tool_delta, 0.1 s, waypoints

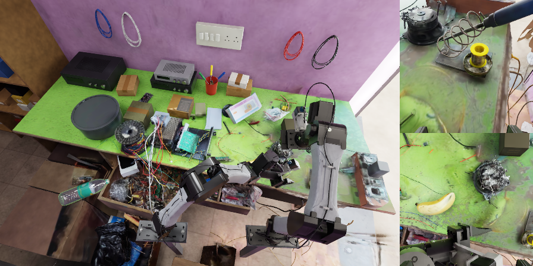R 335 679 423, 1 89 46, 100 0 -2, 80. L 383 893 378, 90 43 3, 4 -2 -100, 62. Camera 983, -1 82 57, 100 2 0

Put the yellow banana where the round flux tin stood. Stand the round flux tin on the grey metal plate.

done
